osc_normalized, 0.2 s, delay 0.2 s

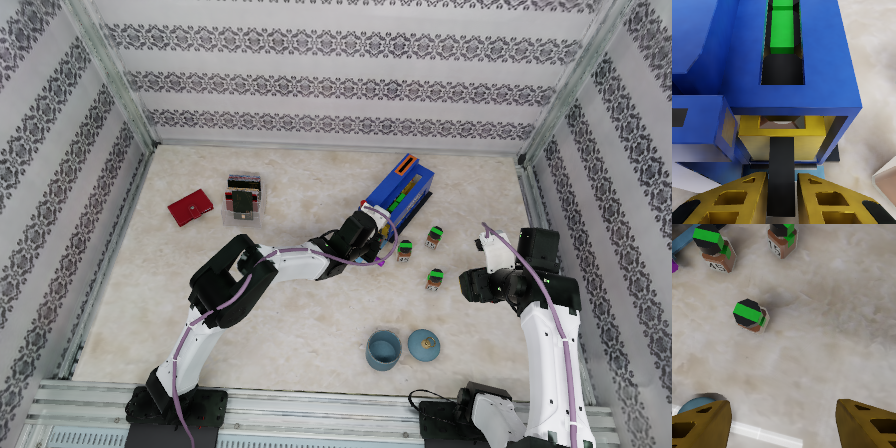R 246 -314 182, 49 13 -86, 26 -96 0, 50. L 425 -107 49, 67 -47 -58, -57 -82 0, 12. Camera -121 -27 954, 53 2 -85, 5 -100 1

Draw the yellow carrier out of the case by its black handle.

[0.000, 0.000, 0.000, 0.000, 0.000, 0.000, -0.08, -0.136, 0.094, -0.003, 0.000, 0.000, 0.000, 0.83]
